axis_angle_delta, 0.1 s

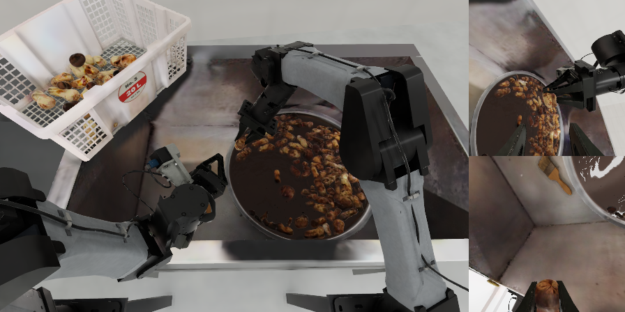R 396 -36 0, -27 49 -83, -40 -84 -37, 19. L 300 33 58, 90 -31 -31, 7 -61 79, 44. Camera 56 -4 552, 47 -2 -88, -2 -100 1

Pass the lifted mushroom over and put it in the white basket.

right position: 0.5 2.3 4.4; rotation: 0.73 -0.68 0.08 5.1; gripper: 1.8
left position: 1.5 -1.2 1.9; rotation: -0.78 -0.58 0.23 4.7; gripper: 4.4
